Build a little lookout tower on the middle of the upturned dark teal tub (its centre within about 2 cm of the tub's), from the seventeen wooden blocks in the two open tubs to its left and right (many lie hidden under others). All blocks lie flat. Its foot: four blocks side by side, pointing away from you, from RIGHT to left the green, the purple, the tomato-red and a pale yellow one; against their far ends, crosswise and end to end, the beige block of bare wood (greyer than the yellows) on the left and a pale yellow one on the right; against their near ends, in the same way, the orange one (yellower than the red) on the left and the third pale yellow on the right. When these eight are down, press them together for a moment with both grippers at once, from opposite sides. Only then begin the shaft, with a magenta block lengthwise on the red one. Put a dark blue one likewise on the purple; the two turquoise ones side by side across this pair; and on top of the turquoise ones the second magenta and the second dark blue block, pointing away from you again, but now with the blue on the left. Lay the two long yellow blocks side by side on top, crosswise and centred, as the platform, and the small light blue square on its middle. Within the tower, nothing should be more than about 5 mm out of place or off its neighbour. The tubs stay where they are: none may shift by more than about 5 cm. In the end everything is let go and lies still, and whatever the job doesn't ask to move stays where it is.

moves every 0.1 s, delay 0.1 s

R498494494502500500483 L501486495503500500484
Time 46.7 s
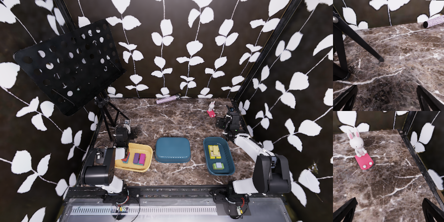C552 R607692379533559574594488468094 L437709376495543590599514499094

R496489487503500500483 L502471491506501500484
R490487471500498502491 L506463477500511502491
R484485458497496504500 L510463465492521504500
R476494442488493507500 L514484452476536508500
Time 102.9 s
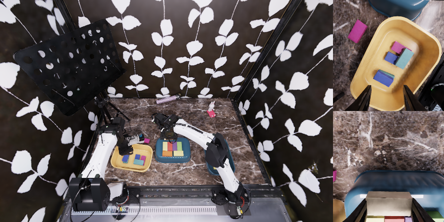C552 R507706356501598521600500498060 L450695329520598507533500406050

R498501498
R496503497500499500490
R495503496
R494504495
R495504495
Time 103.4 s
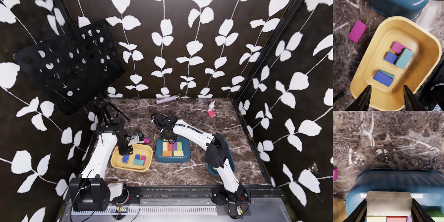C552 R506706355501598521600500499060 L450695329520598507533500406050

R495504495
R496504496
R496504497
R498505498
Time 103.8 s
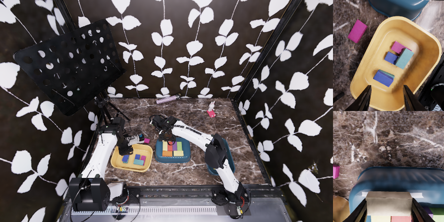C552 R504707353500598521600500499060 L450695329520598507533500406050

R499505499
R500504500
R500503500
R501503500
R501503500
R501504499
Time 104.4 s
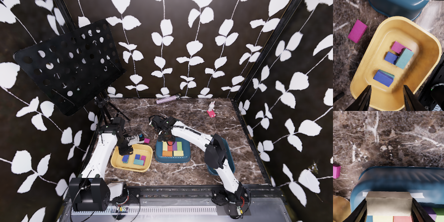C552 R503707353500598521600500499060 L450695329520598507533500406050

R501503499
R502503499
R502502499
hold
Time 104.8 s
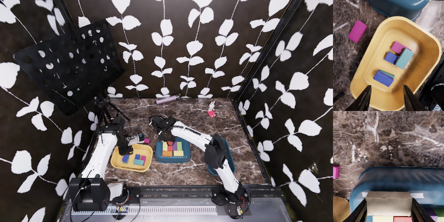C552 R503708353500598521600500499060 L450695329520598507533500406050

hold
hold
hold
R500499500500500499514
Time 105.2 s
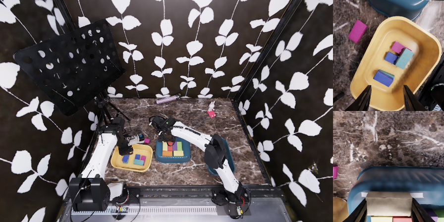C552 R504708353501598521600500499060 L450695329520598507533500406050

R500498500500500499514
R500498500500500500511
hold
R499490500
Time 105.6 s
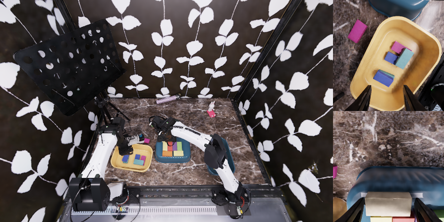C552 R504708353501598521600499499072 L450695329520598507533500406050

R499482500
R504462498502500502500
R510448495503500503500
R529452485504500504500
